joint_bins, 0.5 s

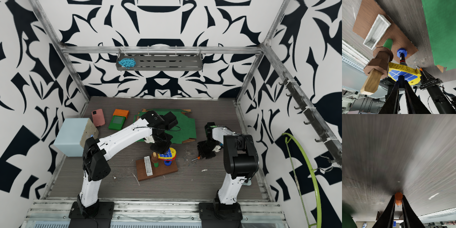R joints 3 105 59 -48 -14 72, 279 -244 16, -10 24 -96, -93 -36 1, 13. L joints -52 118 114 -81 11 -111, 236 -38 167, -10 -18 -98, 87 -50 0, 14. Camera -114 -63 914, 62 0 -78, 1 -100 1

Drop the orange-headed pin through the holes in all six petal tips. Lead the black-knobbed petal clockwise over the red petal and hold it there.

128 128 128 128 128 128 22 124 123 121 131 128 124 26
